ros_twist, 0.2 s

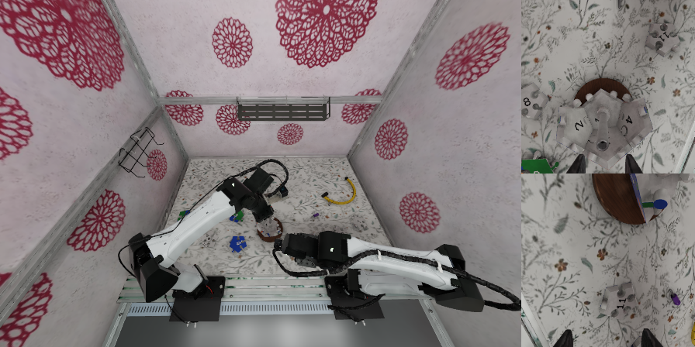R 118 -96 141, 37 6 -93, 92 -18 36, 48. L 228 28 220, 17 -43 -89, -92 -40 2, 29. Camera -56 59 799, 64 0 -77, 0 -100 0

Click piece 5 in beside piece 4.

right_twist: {linear: {x: -0.026, y: -0.092, z: -0.030}, angular: {x: 0.09, y: 0.10, z: -0.44}}
right_gripper: {position: 0.047}
left_twist: {linear: {x: -0.009, y: -0.002, z: -0.004}, angular: {x: 0.05, y: -0.04, z: 0.40}}
left_gripper: {position: 0.030}
